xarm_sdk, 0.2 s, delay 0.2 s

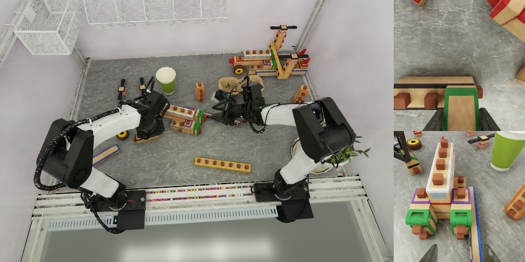R 318 -75 94, 31 82 -48, 94 -35 1, 45. L 265 181 60, 27 7 -96, 24 -97 -1, 35. Camera -163 7 844, 47 -1 -88, -6 -100 -2
right.set_servo_cartesian([318.1, -74.7, 94.2, 179.2, -61.2, 70.4])
right.set_gripper_position(419)
left.set_servo_cartesian([265.3, 181.0, 59.5, -179.7, -16.5, 13.7])
left.set_gripper_position(324)

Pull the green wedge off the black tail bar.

right.set_servo_cartesian([318.9, -74.0, 97.3, 179.4, -61.2, 70.6])
right.set_gripper_position(423)
left.set_servo_cartesian([264.5, 179.2, 62.5, -179.7, -16.4, 13.2])
left.set_gripper_position(0)
